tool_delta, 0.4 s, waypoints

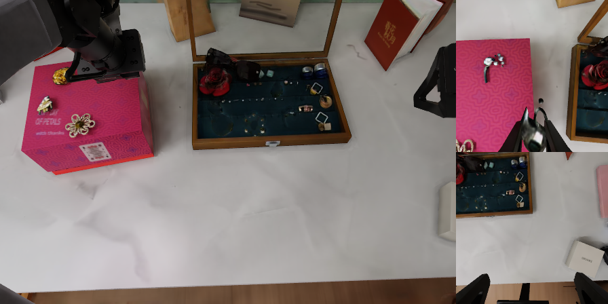R 271 254 217, 0 90 44, 100 0 0, 92. L -191 384 395, -5 86 50, 99 -4 16, 25. Camera 559, 0 87 49, 100 0 0

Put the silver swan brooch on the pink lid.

R500500500 L480471510496486519497
